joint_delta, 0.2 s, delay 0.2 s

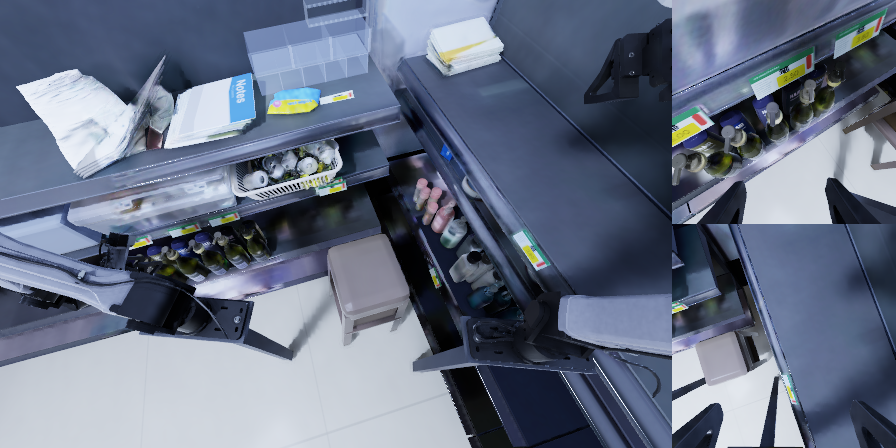R joints -13 76 99 -84 -5 -13, 277 -354 831, 48 -1 -88, 2 -100 2, 92. L joints 83 138 54 -9 49 94, 156 576 390, 73 -15 -67, -19 -98 2, 57. Camera -84 -1 1078, 49 8 -87, 8 -100 -5

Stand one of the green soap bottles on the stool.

L526659612511558549499
